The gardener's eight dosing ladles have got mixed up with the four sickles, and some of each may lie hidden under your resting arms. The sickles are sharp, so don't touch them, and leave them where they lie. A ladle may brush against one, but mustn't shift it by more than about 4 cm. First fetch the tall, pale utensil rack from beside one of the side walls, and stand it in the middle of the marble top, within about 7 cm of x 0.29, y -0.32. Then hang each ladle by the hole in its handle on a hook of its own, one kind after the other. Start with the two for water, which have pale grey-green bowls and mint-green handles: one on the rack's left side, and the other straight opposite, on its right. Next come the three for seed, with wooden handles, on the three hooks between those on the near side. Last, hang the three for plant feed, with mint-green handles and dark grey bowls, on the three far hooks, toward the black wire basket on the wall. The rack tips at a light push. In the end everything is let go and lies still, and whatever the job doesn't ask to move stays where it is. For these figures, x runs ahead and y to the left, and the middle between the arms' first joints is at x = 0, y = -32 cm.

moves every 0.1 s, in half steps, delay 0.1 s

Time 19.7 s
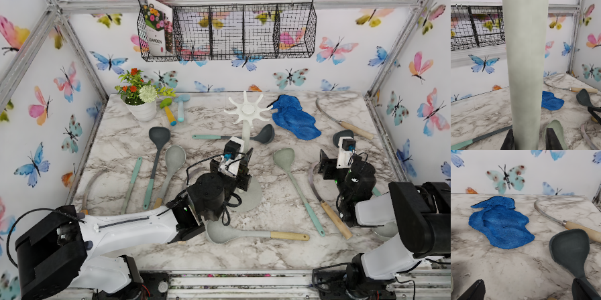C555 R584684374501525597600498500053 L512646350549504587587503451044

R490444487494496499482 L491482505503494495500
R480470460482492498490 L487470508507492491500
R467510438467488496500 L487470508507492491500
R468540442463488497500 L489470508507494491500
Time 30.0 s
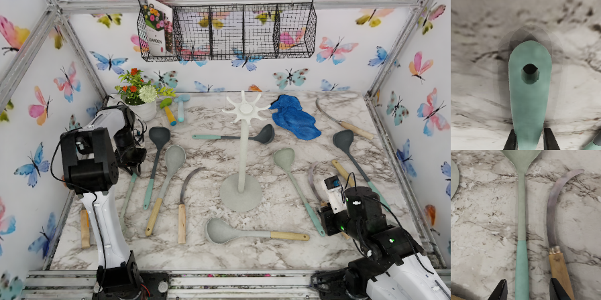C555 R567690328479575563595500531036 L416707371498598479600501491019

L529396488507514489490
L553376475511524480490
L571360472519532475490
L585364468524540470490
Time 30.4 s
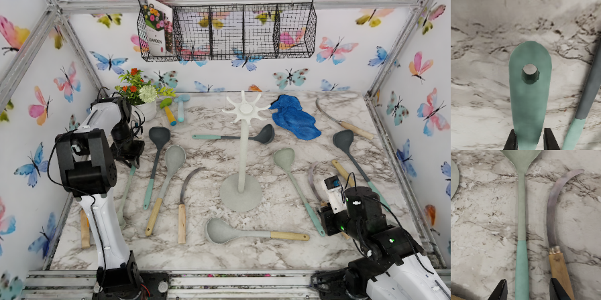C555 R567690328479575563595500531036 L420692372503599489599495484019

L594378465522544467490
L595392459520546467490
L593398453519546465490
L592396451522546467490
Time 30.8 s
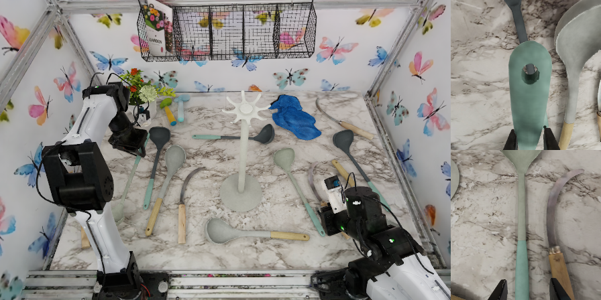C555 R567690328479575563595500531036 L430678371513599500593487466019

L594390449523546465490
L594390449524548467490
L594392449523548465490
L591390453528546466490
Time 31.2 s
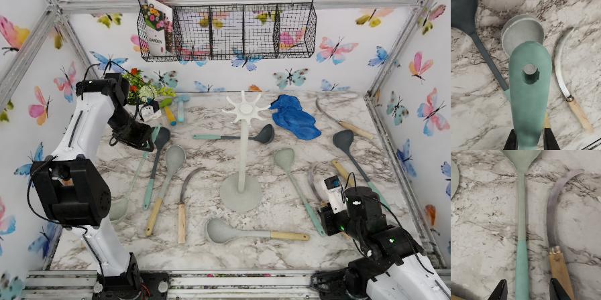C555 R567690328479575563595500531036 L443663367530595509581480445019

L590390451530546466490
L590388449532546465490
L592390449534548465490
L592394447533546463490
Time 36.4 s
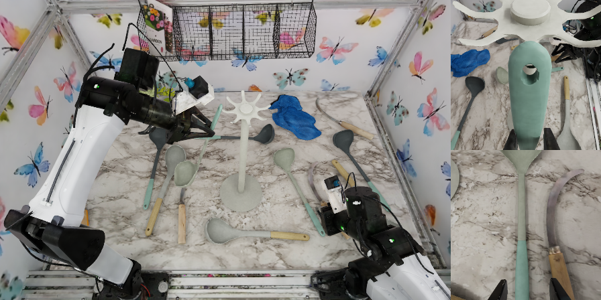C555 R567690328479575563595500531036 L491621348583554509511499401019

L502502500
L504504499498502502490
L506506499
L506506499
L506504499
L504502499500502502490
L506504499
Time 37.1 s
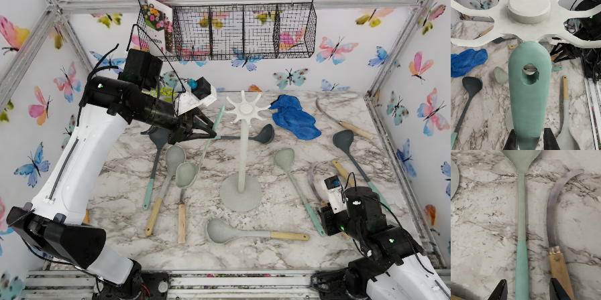C555 R567690328479575563595500531036 L492622348583555507509498400019

L508508501498502502490
L510508501
L508508503498502502490
L508508503
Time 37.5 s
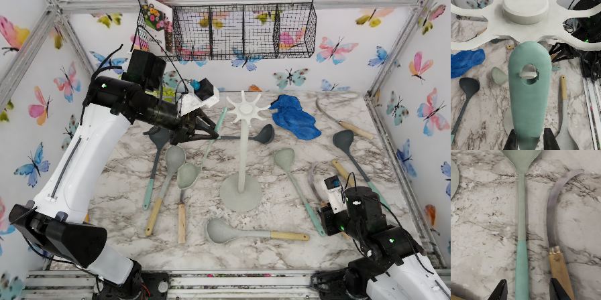C555 R567690328479575563595500531036 L494623348583555505508497400019

L506510503496502503490
L504506501
hold
hold
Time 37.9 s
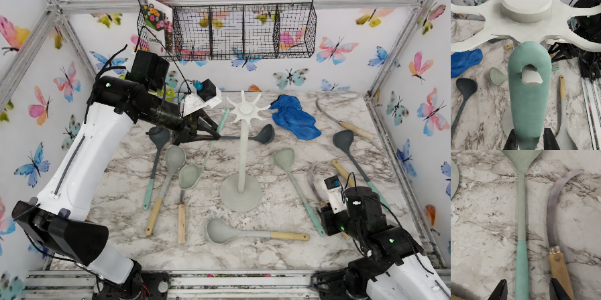C555 R567690328479575563595500531036 L494624348583555504507496400019

hold
L500502502500500502515
L500502500500500502515
L498502500500500502514
hold
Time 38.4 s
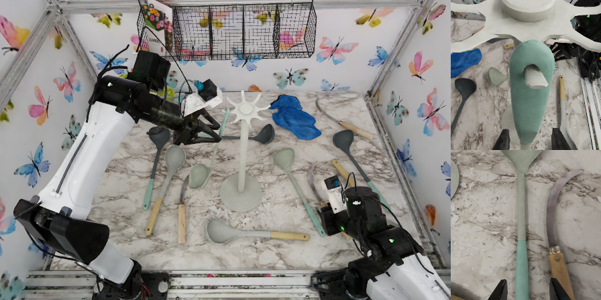C555 R567690328479575563595500531036 L495625348583555503507495400033

hold
hold
hold
hold
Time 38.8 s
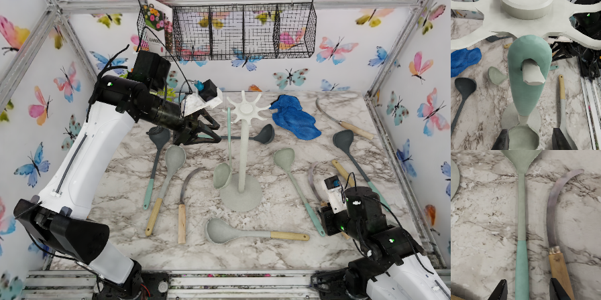C555 R567690328479575563595500531036 L494625348583556503507495400033

L483490506502498498500
L465480513504498497500
L471492536511498488500
L483510557515498480500
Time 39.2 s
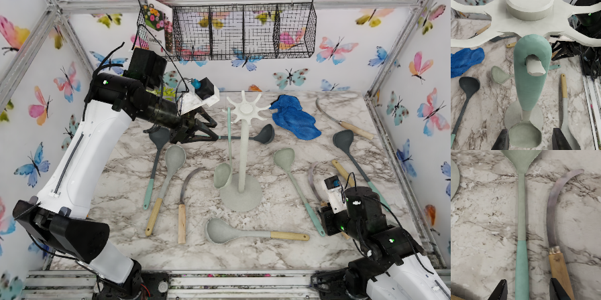C555 R567690328479575563595500531036 L491622350583556507509499400033

L511536567517502474500
L528538573524502470500
L526514557525502472500
L529504563528502470505
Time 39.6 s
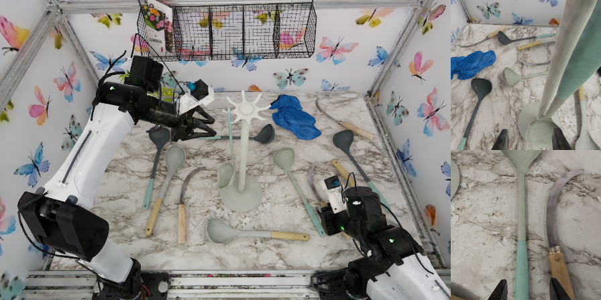C555 R567690328479575563595500531036 L493632360587548511509505401034

L533500568530504468500
L528500555525504472500
L528512561523504473500
L531516566524504470500
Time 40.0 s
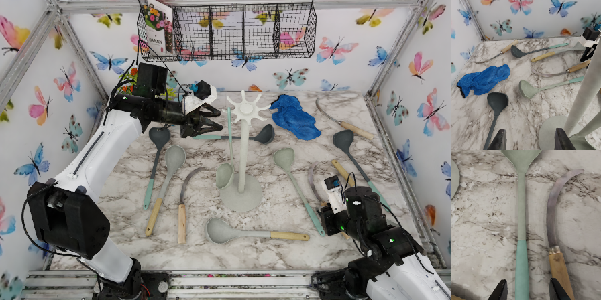C555 R567690328479575563595500531036 L496635369592536515510516402037

L525514553519504475500
L525518553521504475500
L527516553525504474500
L530522555526504470500
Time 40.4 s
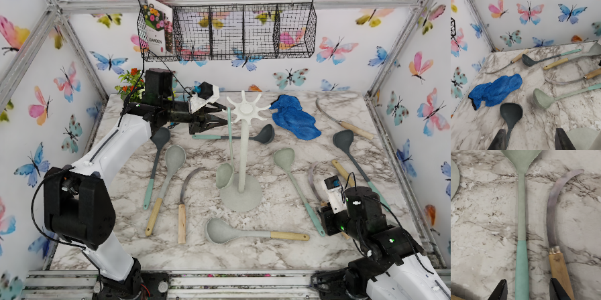C555 R567690328479575563595500531036 L500640378595526518512524404037

L532532556526506470500
L531530552528506470500
L529522549532506469500
L530518542534504469500
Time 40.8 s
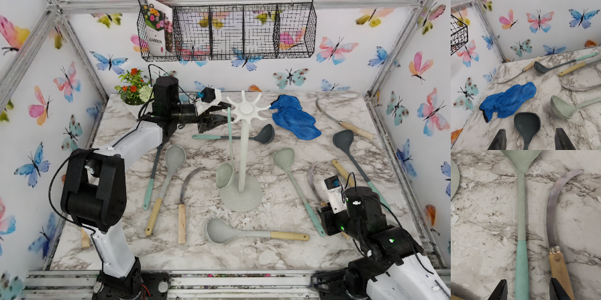C555 R567690328479575563595500531036 L503649387597515520515531406037

L529518536534504467500
L525522533534504467500
L520522532532502467500
L513504518527502474500
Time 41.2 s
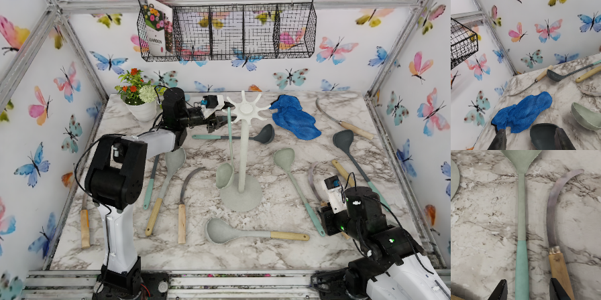C555 R567690328479575563595500531036 L508659395598499520519540410037

L514488514527502474500
L517476508527502474500
L519484509525500476500
L513496504514500482500
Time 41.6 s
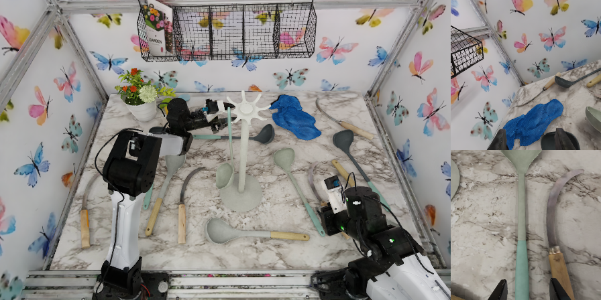C555 R567690328479575563595500531036 L510659397598488517521548415038

L513494504508498487500
L513484504507496489500
L517484506505496489500
L519494506501496492500
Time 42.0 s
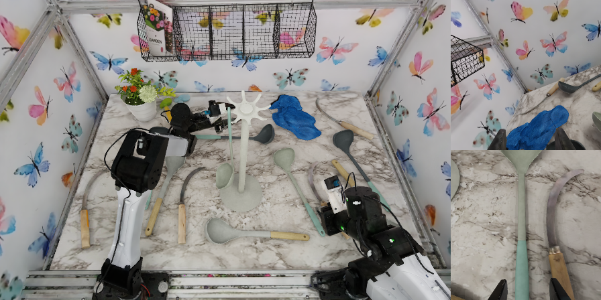C555 R567690328479575563595500531036 L513658397597483516522552417038

L517502510499496492500
L515504510497496494500
L512502511497496494500
L507502507497496494500
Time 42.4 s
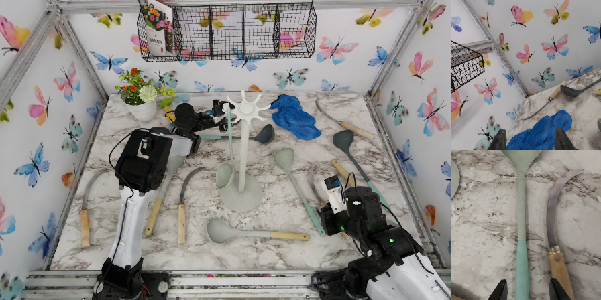C555 R567690328479575563595500531036 L516658398597482515523552418038

L503504508497496494500
L501506508495496497500
L501506506495496497500
L499502506495496497500
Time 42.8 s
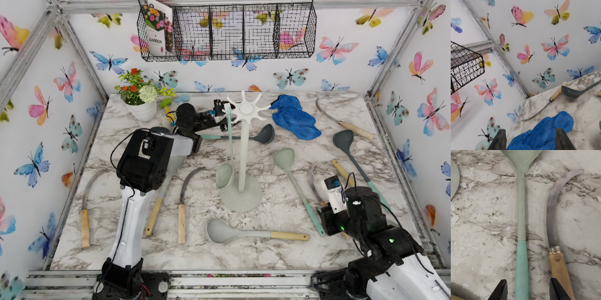C555 R567690328479575563595500531036 L516658398597481516523552418038

L501504504495496497500
L500504502
hold
hold
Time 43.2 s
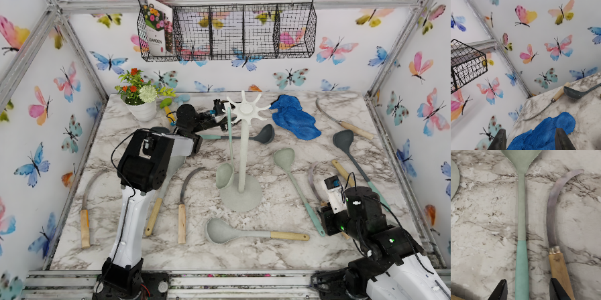C555 R567690328479575563595500531036 L516658399596480518525551418038

hold
L500504498
L500504498
L500506498
L500504498
hold
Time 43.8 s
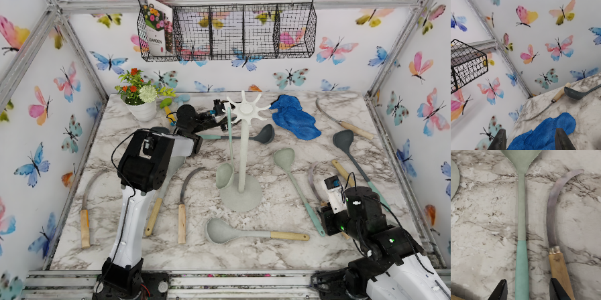C555 R567690328479575563595500531036 L516658399596480518526550417038

hold
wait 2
R498508502492500499495
R496518503483500496495
R493532505471500492500
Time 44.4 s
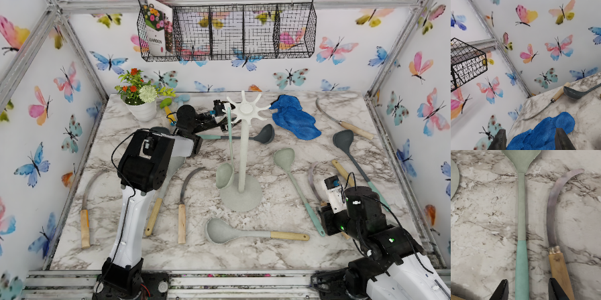C555 R567690328480577561595500531032 L516659398596480518526550417038

R491540505462498489500
R489544506458498488500
R489546508458500488500
R491546505464500489500
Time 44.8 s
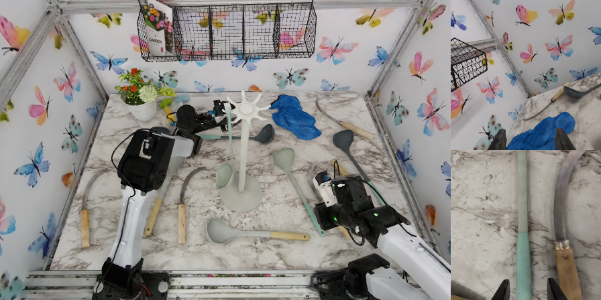C555 R566697329485590541595501532032 L516659398596480518526550417038

R494542503468500490500
R498536500475500491500
R498524500481500493500
R497522496483500494500
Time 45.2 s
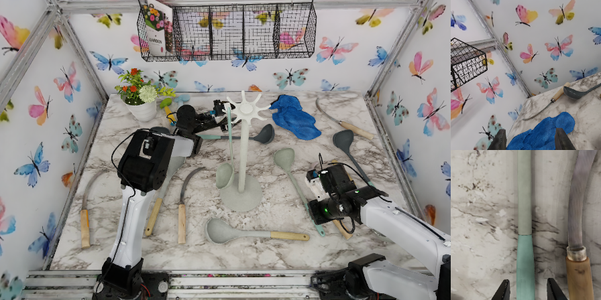C555 R565703330490596527595501532032 L516659398596480518526550417038

R499522494485500494500
R501524492483500494500
R501522492485500494500
R501520490485500494500
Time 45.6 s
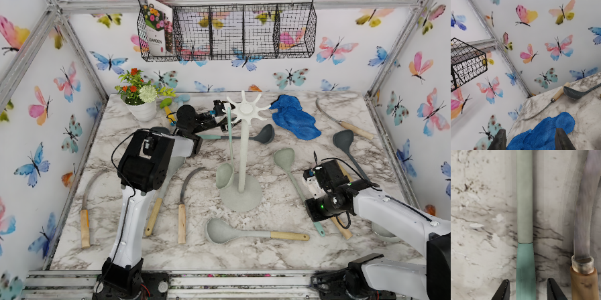C555 R565706331492598521595501532032 L516659398596480518526550417038

R503520490487500494500
R502516488489500495500
R504512487492500497500
R502508486492500497500
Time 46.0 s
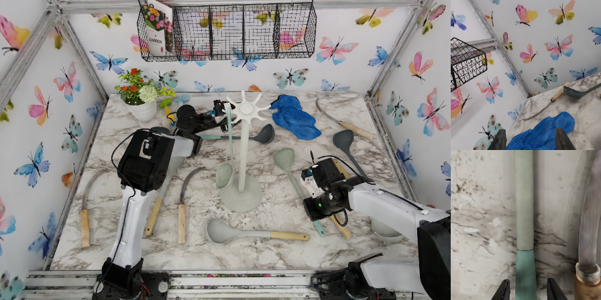C555 R565707331493598519595501531032 L516659399596480518525550417038

R502508486492500497500
R504508485492500497500
R504508483492500497468
R504508485494500497468
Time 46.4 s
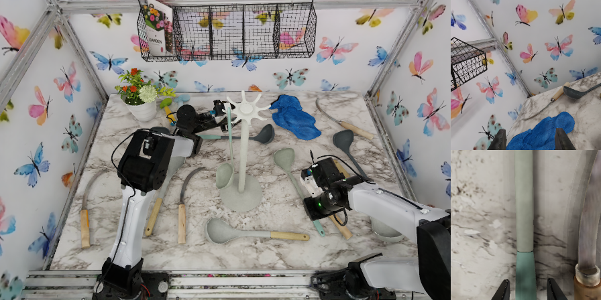C555 R564707332492598518595502531013 L516659399596480518525550417038

R504506487495500497487
R507512481494500497500
R506510483494500497500
R504510487
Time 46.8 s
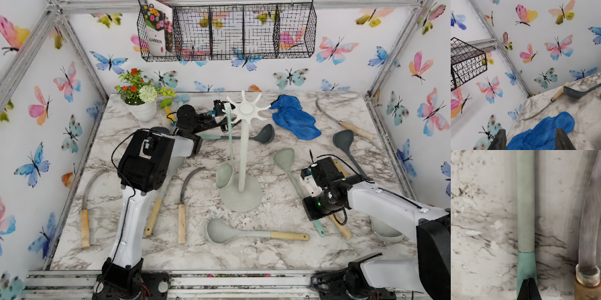C555 R564707332493598518595501531000 L516659399596480518525550417038

R504508487
R504508487
R504508487
R504508487
R504508487
R504508487
R504508487
R504508487
R504508487496498499530
R504508487496498499530
R504508487496498499521
R496500499
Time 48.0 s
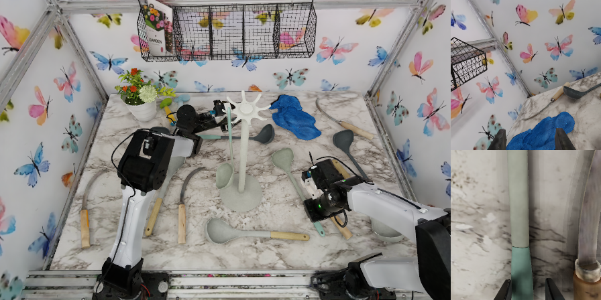C555 R566709329496599515595500531029 L516659399596480518525550417038

R491492511
R492492513
R491492511
R491492511
R492492513
R492492513
R492494513503498504500
R490498515500498502500
R490500517498498502500
R490502517498498502500
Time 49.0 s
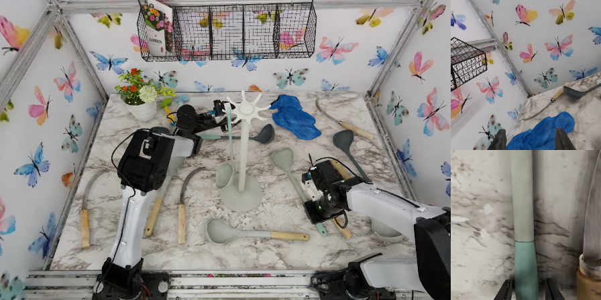C555 R566709329496599513595499531029 L516659399596480518525550417038

R490502517
R490502515
R490502515
R490502515
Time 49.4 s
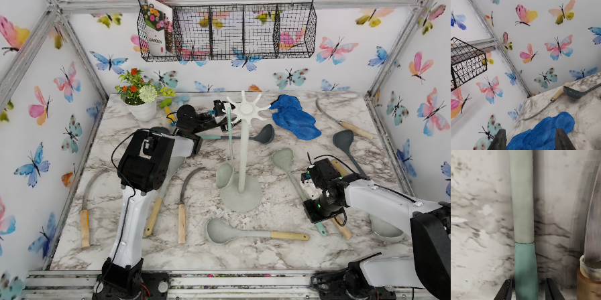C555 R566709329497599511595499531029 L516659398596480518525550417038

R490502515503498504471
R490502515503498504471
R492502513505498503482
R492498515505498503482
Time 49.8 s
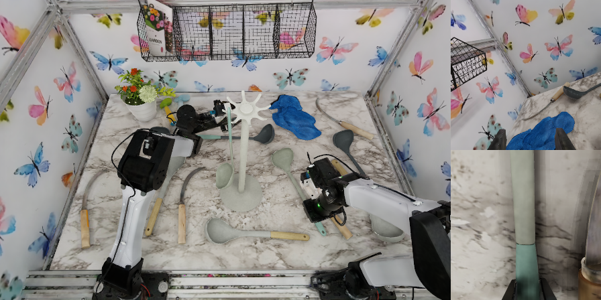C555 R566709329496599511595500531019 L516659398596480518525550417038

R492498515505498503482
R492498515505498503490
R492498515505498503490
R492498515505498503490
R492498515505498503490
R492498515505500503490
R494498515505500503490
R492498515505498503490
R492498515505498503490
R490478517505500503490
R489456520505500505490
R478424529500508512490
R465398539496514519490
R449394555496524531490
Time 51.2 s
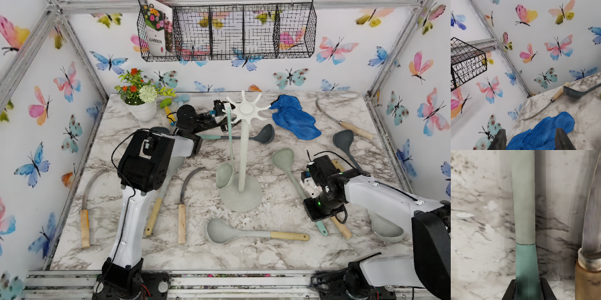C555 R564703330496600507596502529019 L516659398596480518525550417038

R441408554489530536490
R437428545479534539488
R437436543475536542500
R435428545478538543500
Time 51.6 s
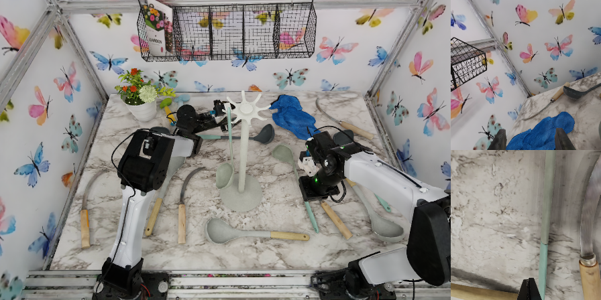C555 R555691339479598500597520512000 L516659398596480518525550417038

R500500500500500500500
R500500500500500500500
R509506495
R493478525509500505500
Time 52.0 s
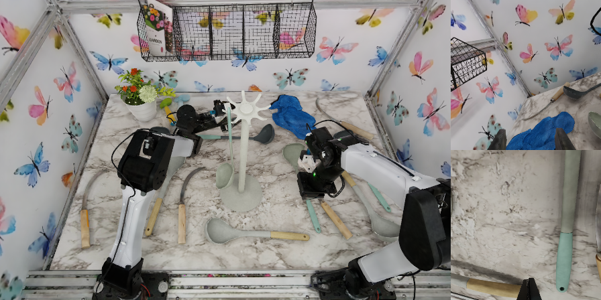C555 R556693336479598494598521507000 L516659398596480518525550417038

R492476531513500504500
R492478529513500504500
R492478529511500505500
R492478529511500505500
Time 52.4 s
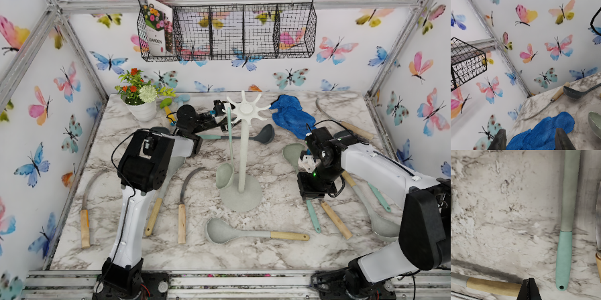C555 R555692337479598496597521507000 L516659398596480518525550417038

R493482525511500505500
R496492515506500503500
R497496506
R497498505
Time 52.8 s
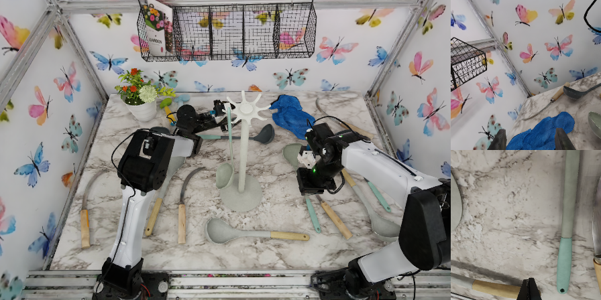C555 R555691339478598498597522508000 L516659398596480518525550417038

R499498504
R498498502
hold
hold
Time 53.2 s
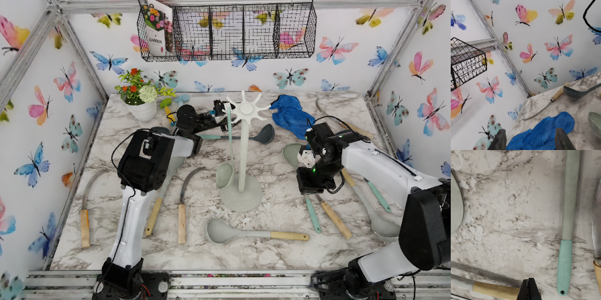C555 R554691340478598499597522508000 L516659398596480518525550417038

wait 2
R500478498500500500530 L478496501
R502460498500500500530 L458492502502500502500
R507450493508500499520 L434484501505498503500
R514452486516500498500 L410470504506498503500
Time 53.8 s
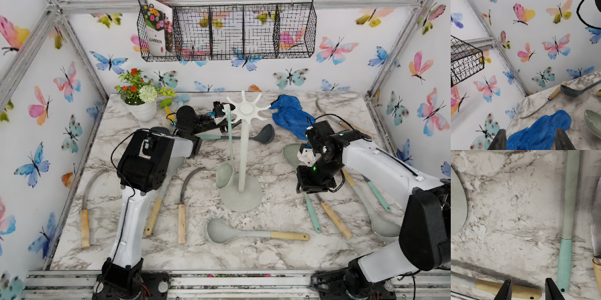C555 R554687341477597501597523509029 L513660398597482517524549416038

R519466477516498496500 L414464504508498501500
R530484470519500491500 L415464499508498501500
R538500465522500487500 L420472493
R536506469522500485500 L432478491502502502500
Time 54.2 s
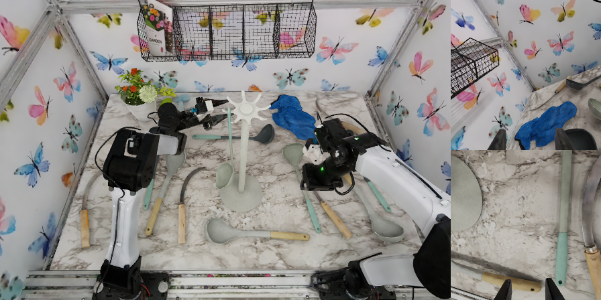C555 R557681336477596513597521512029 L498656399597483519525553419038

R537506479532500486500 L469476498
R537510487538498485500 L508474501
R531512492528498486500 L522480501
R526516500528500486500 L519482504
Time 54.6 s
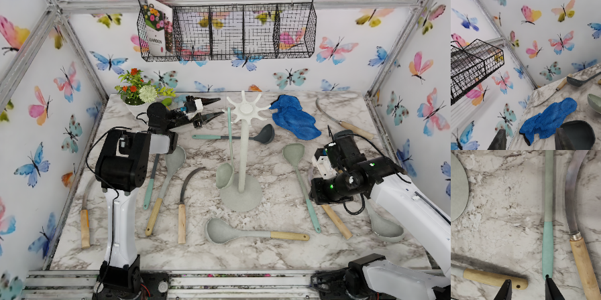C555 R562681331481594528598515515029 L497654398597484518524552418038

R521524509525500489500 L509482505
R519528506521500489500 L499482508
R512522513515500492500 L497482508
R505516522511502492500 L497480508504496499500
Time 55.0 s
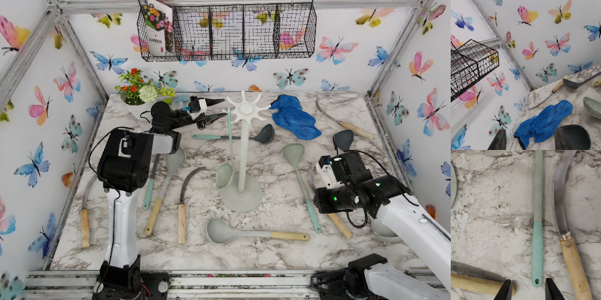C555 R564685331483592535598511517029 L498654398597484517523552418038

R503522520507502495500 L497482508
R502526516505502495500 L499486506
R504528514503502495500 L499492506
R504526514503502494500 L501502504
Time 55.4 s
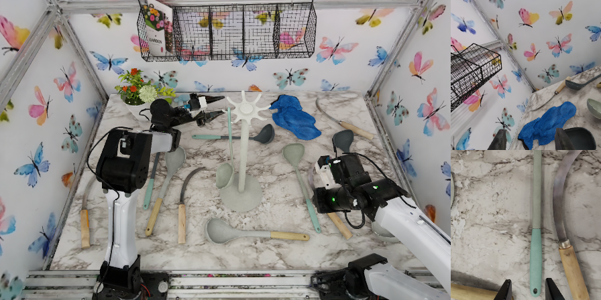C555 R564687332484591537598511517029 L498652399597483518524554419038

R504520514503502494500 L499504504
R503516510
R505512507
R505510505
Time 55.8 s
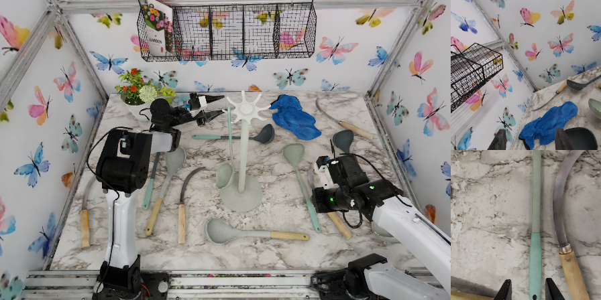C555 R563688333484591538598510517029 L498652399597483518525554419038

R506512503
R506512503
R504510501
R502506502
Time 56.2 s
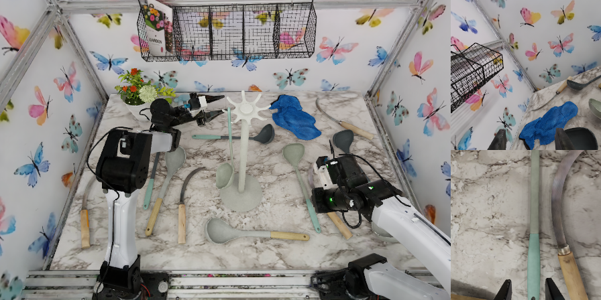C555 R564689334486591538598508517029 L498652399597483518525554419038

hold
hold
hold
hold
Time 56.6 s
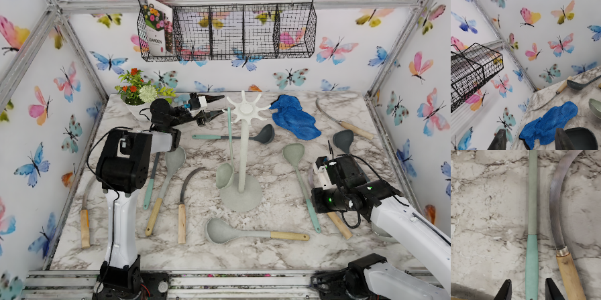C555 R564689334487591539598507517029 L498652399597483518525554419038

hold
R501514496492500499500
R501530492485500496500
R502552488473500494500
R504560487468500490500
R503546490475500493500
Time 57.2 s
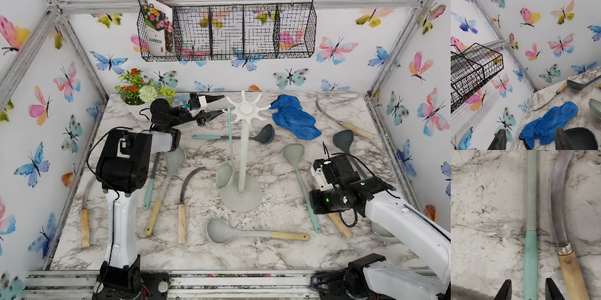C555 R565698332491597524599505516029 L498652399597483518525554419038

R501536496479500495500
R500528500481502496500
R500528502481502494500
R499522504483502496500
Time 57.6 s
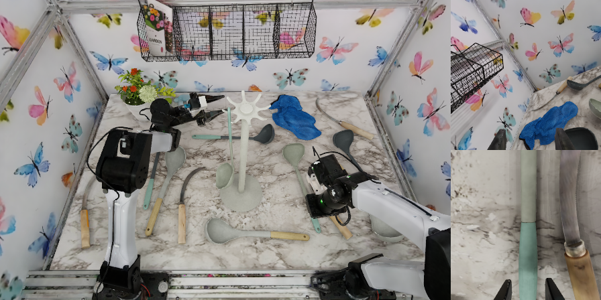C555 R566705329495599513599503516029 L498652399597483518525554419038

R497510510490502497500
R497506510492502499500
R497506510492502499500
R499508508492502499500
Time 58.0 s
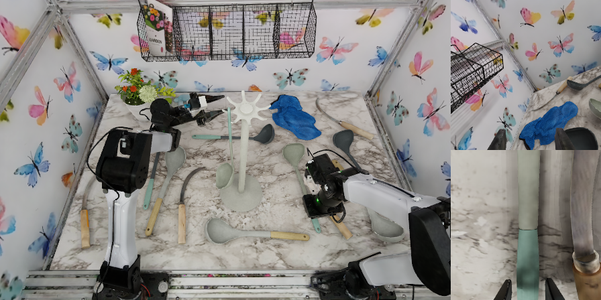C555 R565708330497600506599502516029 L498652399597483518525554419038

R499506508492502499500
R499506508492502499500
R499502506494502501500
R499502504
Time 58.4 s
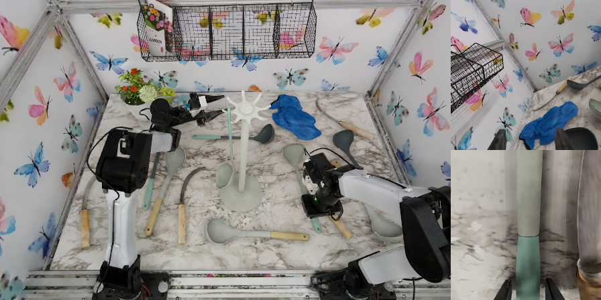C555 R565709330499600503599501516029 L498652399597483518525554419038

R499502504
R499502504
R499502504
R499502504498500500471
R497502505498500500471
